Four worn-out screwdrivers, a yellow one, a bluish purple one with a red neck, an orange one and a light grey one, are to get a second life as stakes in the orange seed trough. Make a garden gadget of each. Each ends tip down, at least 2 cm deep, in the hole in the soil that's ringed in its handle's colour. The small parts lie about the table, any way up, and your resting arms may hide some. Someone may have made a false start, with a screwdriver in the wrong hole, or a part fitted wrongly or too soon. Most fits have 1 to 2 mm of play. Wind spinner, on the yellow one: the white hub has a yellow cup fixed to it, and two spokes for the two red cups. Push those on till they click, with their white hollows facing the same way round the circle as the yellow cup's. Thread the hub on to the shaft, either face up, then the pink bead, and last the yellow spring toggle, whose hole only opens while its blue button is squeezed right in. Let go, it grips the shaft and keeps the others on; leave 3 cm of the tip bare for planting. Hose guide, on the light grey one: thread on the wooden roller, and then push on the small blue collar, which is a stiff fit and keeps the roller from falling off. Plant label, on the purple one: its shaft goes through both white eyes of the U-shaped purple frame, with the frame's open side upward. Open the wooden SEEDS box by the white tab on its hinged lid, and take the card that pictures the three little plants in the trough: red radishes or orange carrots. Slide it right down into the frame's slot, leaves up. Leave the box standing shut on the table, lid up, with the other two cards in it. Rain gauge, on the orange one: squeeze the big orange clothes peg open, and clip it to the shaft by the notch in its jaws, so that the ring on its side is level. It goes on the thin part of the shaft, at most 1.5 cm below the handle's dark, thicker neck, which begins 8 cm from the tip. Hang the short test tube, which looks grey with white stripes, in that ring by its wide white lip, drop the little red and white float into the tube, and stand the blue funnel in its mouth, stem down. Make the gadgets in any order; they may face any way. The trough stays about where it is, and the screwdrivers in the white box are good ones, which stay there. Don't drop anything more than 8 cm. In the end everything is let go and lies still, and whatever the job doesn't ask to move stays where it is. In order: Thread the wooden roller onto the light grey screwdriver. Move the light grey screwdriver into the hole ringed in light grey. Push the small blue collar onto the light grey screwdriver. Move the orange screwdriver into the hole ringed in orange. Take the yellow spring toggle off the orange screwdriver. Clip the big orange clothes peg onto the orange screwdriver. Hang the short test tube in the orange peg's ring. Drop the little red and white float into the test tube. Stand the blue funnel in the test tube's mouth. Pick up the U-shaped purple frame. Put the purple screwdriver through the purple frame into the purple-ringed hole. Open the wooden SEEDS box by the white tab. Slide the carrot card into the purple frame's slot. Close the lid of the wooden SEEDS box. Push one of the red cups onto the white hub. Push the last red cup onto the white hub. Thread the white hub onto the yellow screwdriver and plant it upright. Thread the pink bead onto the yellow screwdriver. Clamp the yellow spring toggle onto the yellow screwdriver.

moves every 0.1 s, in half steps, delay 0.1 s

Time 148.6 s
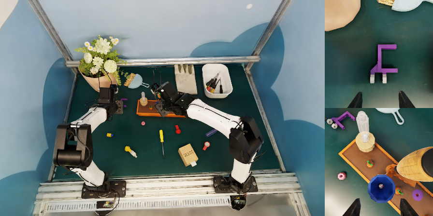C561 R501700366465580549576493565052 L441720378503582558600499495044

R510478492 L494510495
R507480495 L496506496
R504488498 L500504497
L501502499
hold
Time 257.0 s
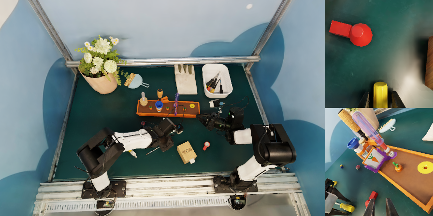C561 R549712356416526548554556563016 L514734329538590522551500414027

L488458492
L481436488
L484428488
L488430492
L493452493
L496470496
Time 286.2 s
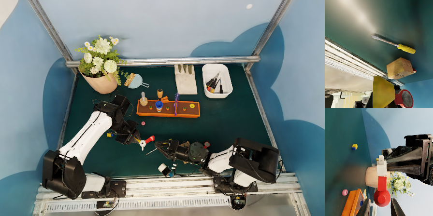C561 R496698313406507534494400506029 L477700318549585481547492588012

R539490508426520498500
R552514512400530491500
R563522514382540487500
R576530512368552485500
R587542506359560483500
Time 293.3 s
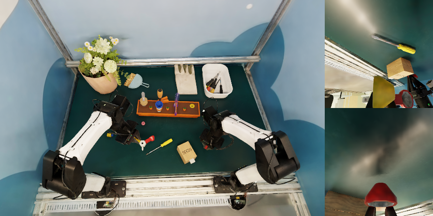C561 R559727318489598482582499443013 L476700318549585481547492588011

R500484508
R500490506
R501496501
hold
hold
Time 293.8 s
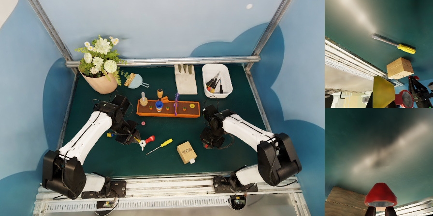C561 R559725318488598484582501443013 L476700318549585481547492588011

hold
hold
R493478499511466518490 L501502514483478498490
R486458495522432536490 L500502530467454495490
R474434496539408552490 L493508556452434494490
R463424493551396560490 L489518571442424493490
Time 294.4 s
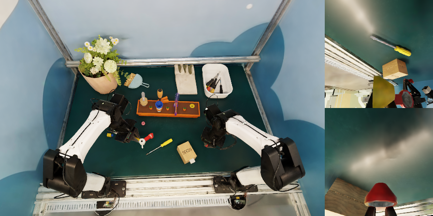C561 R558719320480598492591515462013 L475700322553583483532500595012

R447432487560390559490 L491520570444430493490
R433444482564384558490 L494518560450438493490
R423456484569384555490 L499510543464456492490
R413456494578386554490 L503508532473468491490
R408456500586388554490 L505506518483480492490
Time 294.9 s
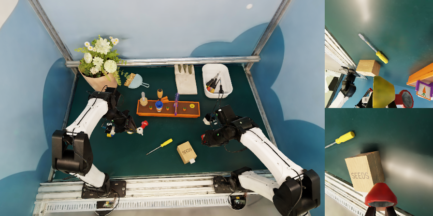C561 R551707318454589505586543527013 L471704333560578482499523597012

R401454502593390555490 L510506509487488494490
R397454504600392556490 L510504504491494495490
R394452504606396556490 L510506504491496495490
R390450505612400555490 L510506504493496496490
R388448507616404557490 L510506504494496495490
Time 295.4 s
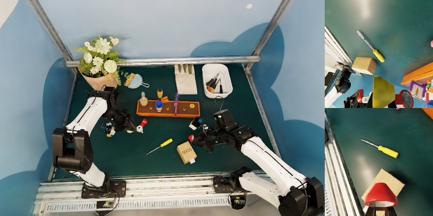C561 R536702316427568508537529588013 L471704334561577483494527596012

R387448508620408558490 L509504502494498495490
R386450507625410559490 L507502501
R384454506629416560490 L504502501
R381452503632420563490
R377454502632426566490
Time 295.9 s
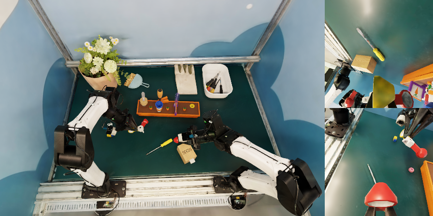C561 R517699317410543500485469594013 L472705335563575481493530595012

R373456501631432570490
R374464499615442567490
R375460500602450566490
R401454510579464556490
R430458515557476544490
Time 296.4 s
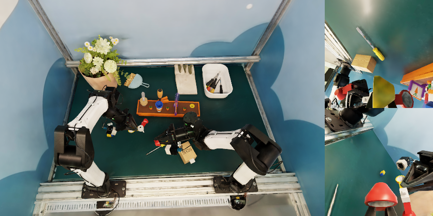C561 R493702319404521483474419552013 L472704335563575482493529595012

R459472522537486531490
R469488526522490520490
R477500525512492514490
R483506519508492510490
R492504509506492508490
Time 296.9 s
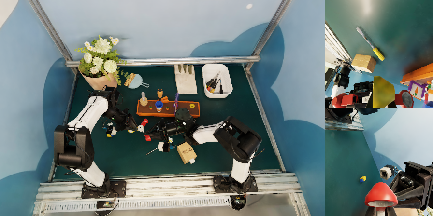C561 R483699324403511481482408535013 L472704335563575482493529595012

R499502501507494507490
R501502496506494505490
R501502496506494505490
R501502496505494507490
R501502496505494507490
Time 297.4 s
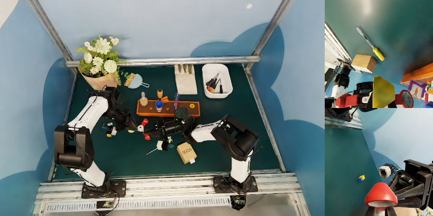C561 R483700326403511480483407534013 L472704335563575482493529595012

R501502496503494506490
hold
R501496499
hold
hold
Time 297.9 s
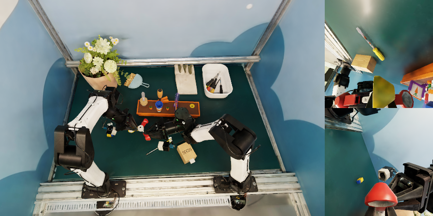C561 R483700325403508478485406531013 L472704335563575482493529595012

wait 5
R500500503
R503500506
R500502508
R496504510
R495506506
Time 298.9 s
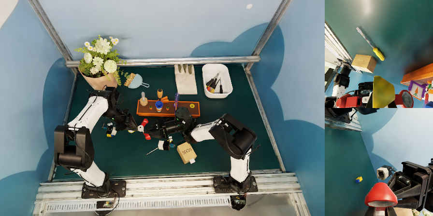C561 R483699326403508478486406531013 L472704335563575481493529595012

R496506502
R500506497
R501504499
R500504497
R500504497
R500504497
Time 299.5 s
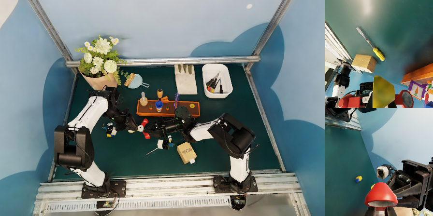C561 R482700327403508478485406532013 L472704335563575481493529595012

hold
hold
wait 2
R497502503
R493504507
R491506513
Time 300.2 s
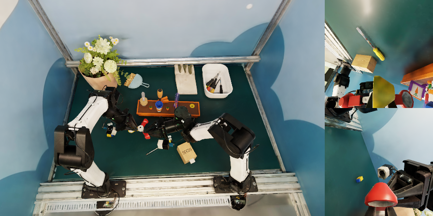C561 R482700327403508478485407532013 L472704335563575481493529595012

R489508515
R491508516
R488506519
R490506520
R487506523 L503498500
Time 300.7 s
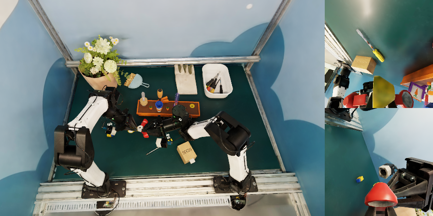C561 R480702329403508475484407532013 L471705335562576481493529595012

R491504519 L504496498
R495502514 L504496498
R498502511501506499490 L504496498
R498502511501506499490 L504496498
R498502511501506499490 L504496498
R498502511503506500490 L504496498
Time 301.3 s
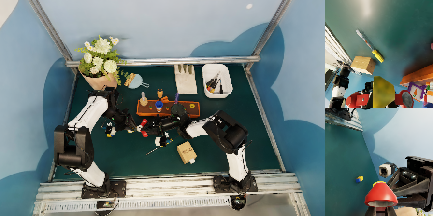C561 R479702330404508474484407532013 L471705335562576482492529595012

R498500511503506500490 L504496498
R499500510503506500490 L504496498
R499502510503506500490 L504496498
R499500510 L506496497
R499500507 L506496497
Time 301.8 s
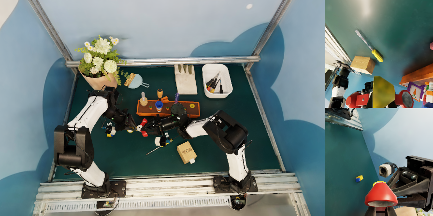C561 R479702331404508475484407532013 L471705335562576482492529595012

R499500507 L504496496
R499500507 L505496494
R500500506 L505496494
R499500504 L505496494
R499500504 L505496494
R499500504 L505496494
R499500504 L505496494
R499500504 L505496494
R499500504 L505496494
R499500504 L505498494
L504498496
L504498496
R501498499 L505496494
R504498493 L505498494
R508496488 L504498496
R509494484 L505496494
R509494484 L503498494
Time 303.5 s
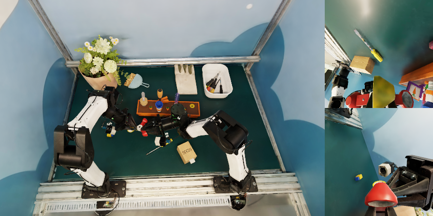C561 R479702331403508476485406531013 L471705336563576483492528596012

R506496484 L503500494
R506498484 L500500494
R506498484 L500502494
R505498486 L500502494
R505500486 L498502496
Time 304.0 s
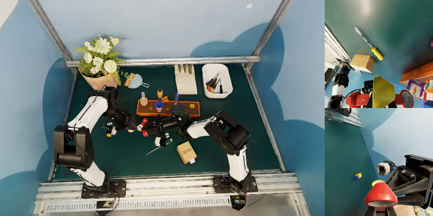C561 R480702331403508478485406531013 L472704335564575482493529596012

R502500489 L497502497
R501500490 L496502499
R501500493 L494502500
R501500493 L496502502
R503500494 L496502502
R501500496 L496502502
R501500496 L494502503
R500500494 L496500504
R501500496 L496500504
R501500496 L496500504
R501500496 L496500504
R501500496 L496500504
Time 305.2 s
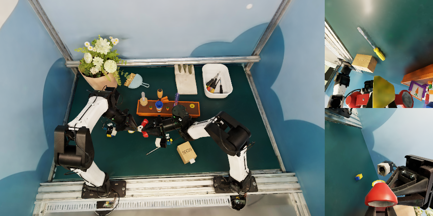C561 R480702330403509478485406531013 L472704334564575481493530595012

R501500496 L496500504
L496500504
R500500497499498499514 L496502504
R500500497500498500510 L496502504
R500500497500498500508 L496502504
L495502509504500504490
L495504512507500504490
L495504512507500504490
